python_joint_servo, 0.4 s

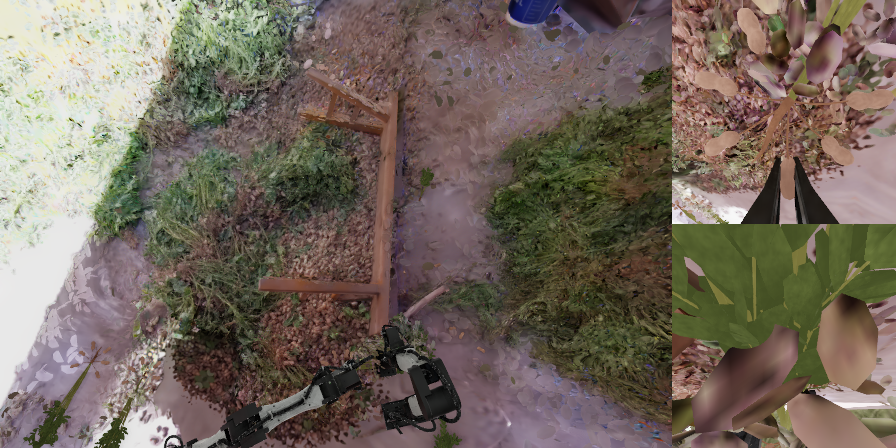R joints 7 92 21 -15 -24 100, 173 -267 79, 2 42 -91, -100 3 0, 31. L joints -76 136 111 -62 -10 -15, 143 -87 145, 18 0 -98, -86 -49 -16, 12. Camera 70 -101 1520, 44 -8 -89, -18 -98 0
right.servo_j([0.128, 1.599, 0.372, -0.267, -0.423, 1.748])
right.gripper.move(0.031)
left.servo_j([-1.324, 2.380, 1.935, -1.084, -0.182, -0.260])
left.gripper.move(0.012)

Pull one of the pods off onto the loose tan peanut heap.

right.servo_j([0.129, 1.598, 0.374, -0.266, -0.427, 1.752])
right.gripper.move(0.000)
left.servo_j([-1.332, 2.306, 1.832, -1.059, -0.177, -0.267])
left.gripper.move(0.010)
